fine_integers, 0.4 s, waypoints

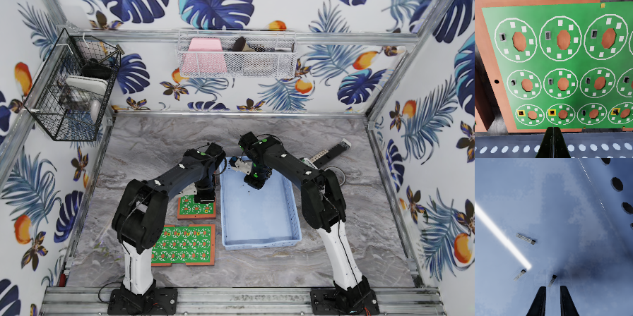R 396 -48 30, 2 3 -100, 84 -54 0, 15. L 326 129 54, 0 -2 -100, 100 0 0, 2. Camera -110 43 981, 55 -2 -84, 0 -100 2
39638,-4808,3041,-27401,-15075,-528,1490,32564,12892,5421,22051,22152,-295,191

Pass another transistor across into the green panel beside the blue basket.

39101,-5238,1913,-27565,-15166,68,1514,32486,13378,5228,22234,22339,-59,0
